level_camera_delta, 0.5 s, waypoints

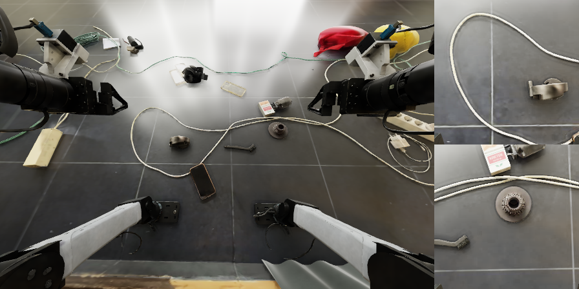R 291 254 210, 0 89 46, 100 1 -2, 95. L -293 246 218, 2 87 50, 100 0 -4, 95. Camera 553, -1 92 39, 100 1 0

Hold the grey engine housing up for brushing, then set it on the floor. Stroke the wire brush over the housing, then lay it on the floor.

R451531501489467498460 L514532502499534497488
